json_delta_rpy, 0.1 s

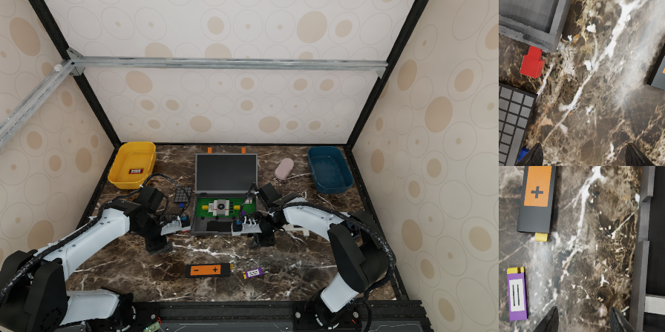R 216 -78 66, -11 50 -86, 99 12 -5, 42. L 213 205 76, 8 -23 -97, -94 -34 0, 62. Camera -129 -50 875, 65 -2 -76, -1 -100 2

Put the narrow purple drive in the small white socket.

{"right": {"position": {"x": -20.2, "y": -6.7, "z": -6.5}, "rotation": {"roll": 0.7, "pitch": 0.0, "yaw": 0.8}, "grip": 0.44}}
